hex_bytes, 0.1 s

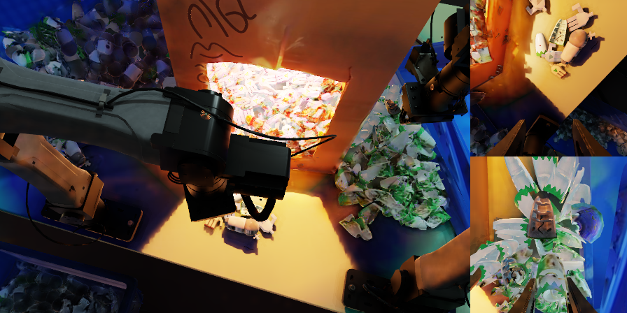R 354 597 369, -2 99 12, 100 2 4, 31. L -45 547 191, -4 99 13, 22 13 -97, 47. Camera 717, 0 90 43, 100 0 0

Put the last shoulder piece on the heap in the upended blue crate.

8008047FA800800800B9A89082F84A7C67FF8E47B0
